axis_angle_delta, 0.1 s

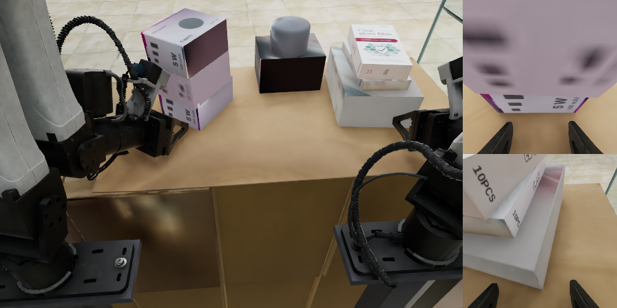R 235 -336 29, 90 19 -40, 16 -98 -10, 71. L 281 108 21, 71 -55 -44, -60 -80 3, 56. Camera -206 10 409, 71 -2 -70, -6 -100 -3

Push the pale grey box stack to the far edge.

right position: 0.2 -0.3 0.4; rotation: -0.81 -0.59 -0.02 2.0; gripper: 7.1
left position: 0.2 -0.2 0.9; rotation: -0.21 -0.96 -0.17 2.3
